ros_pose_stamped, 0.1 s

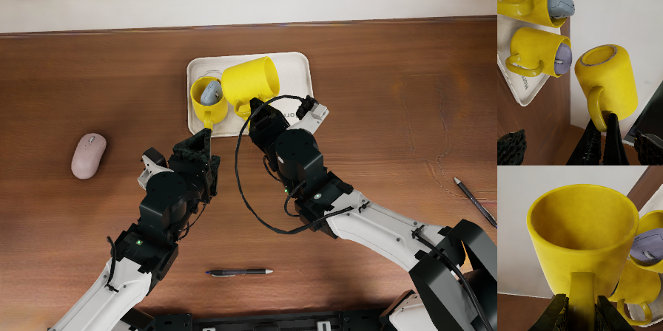R 398 3 212, 91 35 -24, -7 -42 -90, 14. L 326 98 202, 88 -36 -30, 33 2 94, 67. Camera 24 31 907, 35 -1 -94, -3 -100 -1
right_pose: {position: {x: 0.3976, y: 0.0027, z: 0.2116}, orientation: {x: -0.720, y: 0.315, z: -0.439, w: 0.434}}
right_gripper: {position: 0.0141}
left_pose: {position: {x: 0.3256, y: 0.0980, z: 0.2017}, orientation: {x: 0.636, y: 0.497, z: 0.291, w: 0.514}}
left_gripper: {position: 0.0674}

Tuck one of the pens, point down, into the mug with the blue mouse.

right_pose: {position: {x: 0.4047, y: -0.0205, z: 0.2512}, orientation: {x: -0.733, y: 0.278, z: -0.497, w: 0.372}}
right_gripper: {position: 0.0000}
left_pose: {position: {x: 0.3108, y: 0.0985, z: 0.1916}, orientation: {x: 0.675, y: 0.516, z: 0.212, w: 0.483}}
left_gripper: {position: 0.0682}
